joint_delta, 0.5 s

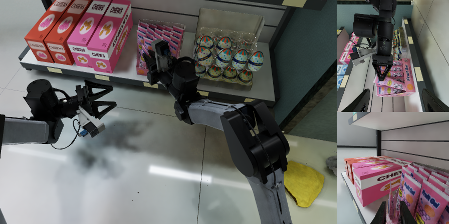R joints 27 135 90 51 -9 -3, 579 11 128, 80 58 11, 58 -81 7, 21. L joints -4 118 56 57 68 94, 439 123 84, 31 -95 -3, -2 3 -100, 76. Camera 9 -17 641, 56 -5 -83, -3 -100 4

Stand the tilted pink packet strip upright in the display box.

R503501500500504500498 L500500500500500500501
